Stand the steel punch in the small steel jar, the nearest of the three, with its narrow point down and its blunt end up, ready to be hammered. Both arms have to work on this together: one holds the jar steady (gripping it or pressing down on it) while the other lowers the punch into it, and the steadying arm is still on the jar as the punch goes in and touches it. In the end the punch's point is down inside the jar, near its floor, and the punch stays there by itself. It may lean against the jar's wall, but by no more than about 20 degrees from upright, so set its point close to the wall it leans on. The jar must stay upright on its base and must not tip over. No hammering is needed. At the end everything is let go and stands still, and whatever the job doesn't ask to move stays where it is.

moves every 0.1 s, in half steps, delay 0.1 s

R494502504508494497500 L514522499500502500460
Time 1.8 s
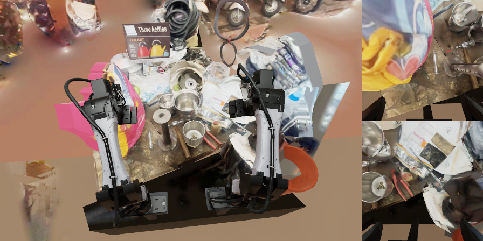C557 R559666374495586550599497514092 L440663362496587548599499511092

R487502507516488495500 L526544498498506502460
R481500509525484492494 L538560497498508502469
R475492506529480490494 L538560495502506504486
R476492504527478490500 L535556492502504502493
R478496504527478488500 L527562494502502502500
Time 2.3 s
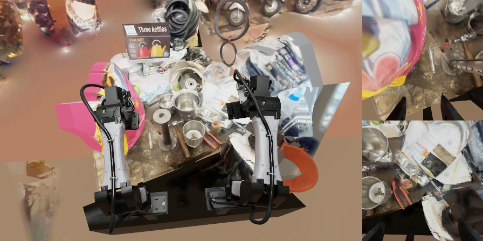C557 R556668376494580560598492520086 L447676363499589546600500504040

R475498506527478488500 L522566498502502502500
R476498504527478488500 L520566495
R475496506527478488493 L518568499500500502500
R475496506529476488493 L516568503
R473498506527476488500 L514568503500500500500
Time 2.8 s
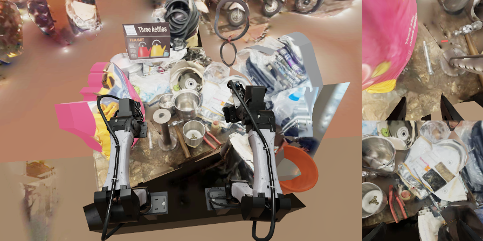C557 R552669379491568573594481529081 L452692363499590545600501500039

R472498504527476490500 L512568505
R468496506527474490500 L513568511
R468496506527474490500 L513568511500496500500
R468498504525474490493 L513570513
R468498502523476492493 L509568515498494500500
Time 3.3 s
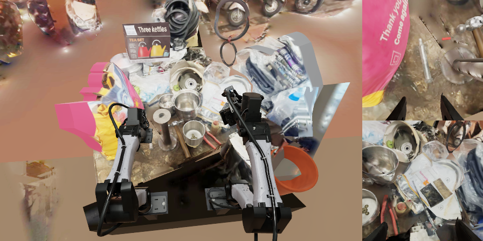C557 R549669381487555583588469535080 L454706365500589545600501499039

R470496502521478491500 L507560513498494500500
R474494502519480493500 L507548511498494500500
R478494498514482495500 L505532508
R480492499512484497500 L503526508
R480490499512486497500 L501522508502496498500
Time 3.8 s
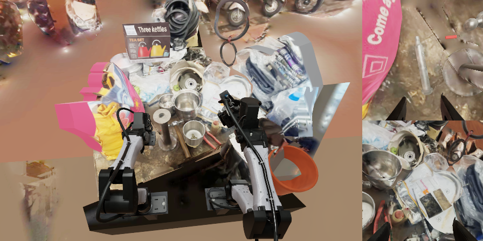C557 R546671382481545587583459539073 L456719368499590544600501502039

R482490499512488497500 L503522508
R484490497512488497500 L504520506
R484490499510488499500 L503518508
R482490499510488499500 L503516508500496500500
R484490499510490499500 L503516508
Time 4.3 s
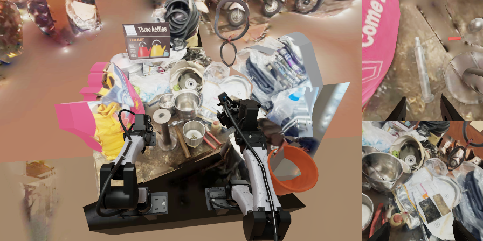C557 R544671383478541588580456540073 L456723369499590544600500503039

R486490497508490499500 L504514506
R486490495508492501500 L502508504
R486488495506492500500 L502504502
R488488495506492500500
R488488497506492500500
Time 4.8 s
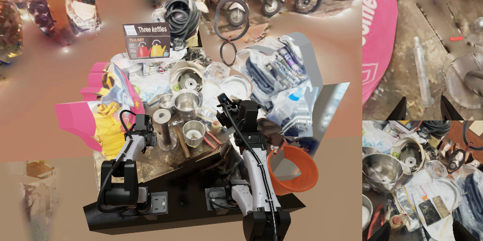C557 R544671383477540589579454541073 L456725370498590544600500504039

R488488497504494500500
R490488497504494500500
R490488497504494500500
R490488497504494500500
R490488497504494500500
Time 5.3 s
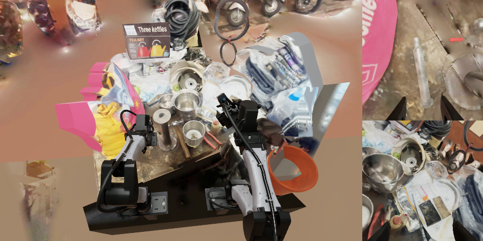C557 R544671383477539589579454541073 L456725370498590544600500504039

R490488497504494500500
R492488497504496500500
R494488498
R496488498
R496490498
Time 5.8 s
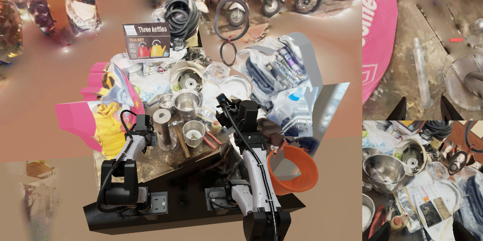C557 R543671383475539589578454542073 L456725370498590544600500505039

R498490498
R498490498
R498490500
R500490500
R500490500
R500492500
R500492500
R500492500
R500490500
R500492500
R500492500 L498516506
R500492500 L497534510
R500492500 L495546510496500500500
R500492500 L495546508494500500500
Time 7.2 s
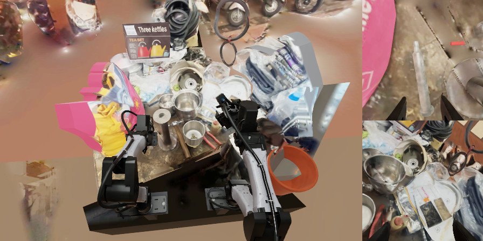C557 R542671383475539589578454542073 L456728372498589545600500505039

R500492500 L495540510
R500492500 L495536508
R500492500 L496532506
R500494500 L498528506
R500494500 L498522506
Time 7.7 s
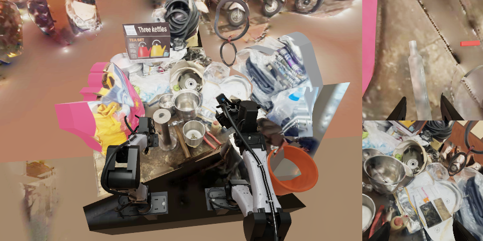C557 R542671382475539589578454542073 L456737374498590544600500504039

R500494500 L496518504
R500494500 L496520500
R500496500 L496522494492500499500
R500494500 L496516498492500499500
R500494500 L496508504494500500500
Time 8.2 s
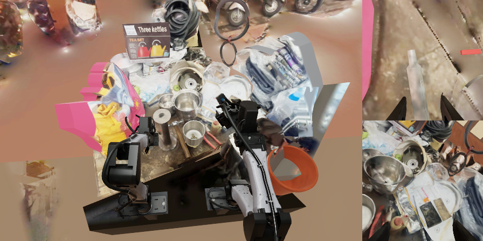C557 R542670382475538589578454542073 L456737377498588547600500504039

R500496502 L496508504
R500496502 L496508500
R500496502 L496508498
R500496500 L496508498
R500496500 L496508498
R500496500 L496508498
R500496500 L496508498
R500496500 L496508498
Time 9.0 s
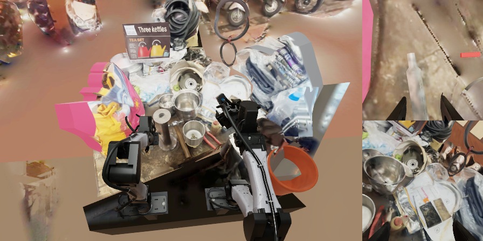C557 R542670382475538589578453542073 L456737378498589546600500504039

L496508496
R500496500 L496508496
R500496500 L496508496
L496508496
L496508494
L496508494
L496508494496500500461
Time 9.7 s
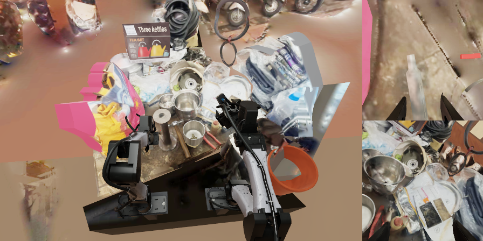C557 R542670382475538589578453542073 L456737378498589546600500504039

L496508494496500500461
L492510493496500502481
L492508493496500502481
L492508493496500502481
R494500504508494499500 L494488498504500502490
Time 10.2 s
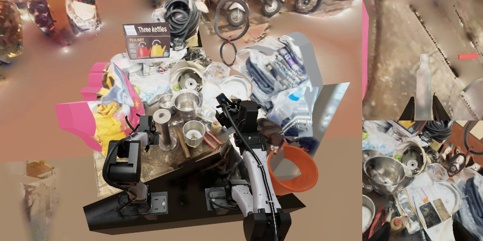C557 R542670382475538589578453542073 L457737378499589546600499504020

R487502507516490497500 L498466502512498503490
R479514507521484493493 L500444496520498501490
R475544506517480489493 L501422492528498502490
R477554510511480491475 L498396494530504498490
R479554511505482490478 L498386494528510496490
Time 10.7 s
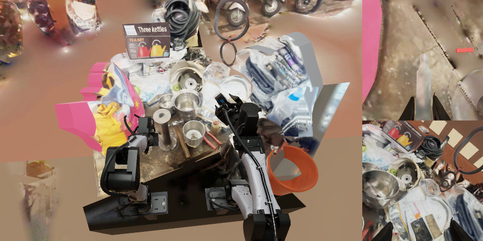C557 R540664385469520593573443537061 L456733375498587550600499504020

R481550513503484492490 L497386490527516494490
R485550515500486494500 L494382498529518494490
R487552513498488494500 L494374506531518492490
R489554513498490494500 L497362516535518492490
R491550511500490494500 L498352528537518493490
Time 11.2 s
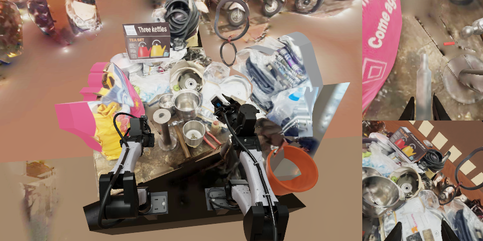C557 R536664387460512591567436538045 L455719369504584554600495499020

R491552511498492496500 L502352532537518493490
R491552511498492496500 L502354532537516493490
R493552512498492496500 L505358538535514490490
R493554512498492494500 L509358545535512490490
R493554510498492494500 L512358549535512490490
